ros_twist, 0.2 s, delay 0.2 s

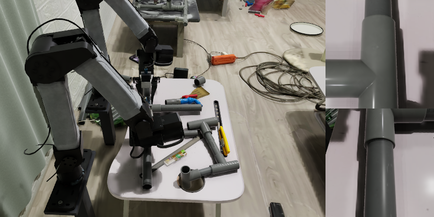R 199 -25 26, -7 74 -67, 100 8 -1, 29. L 185 144 28, 5 -65 -76, -100 -8 0, 33. Camera 275 -654 653, -3 77 -64, 100 4 0

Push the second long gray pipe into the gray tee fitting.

right_twist: {linear: {x: 0.001, y: 0.000, z: -0.003}, angular: {x: -0.01, y: 0.00, z: 0.01}}
right_gripper: {position: 0.050}
left_twist: {linear: {x: 0.002, y: 0.000, z: -0.001}, angular: {x: 0.01, y: -0.01, z: 0.02}}
left_gripper: {position: 0.056}
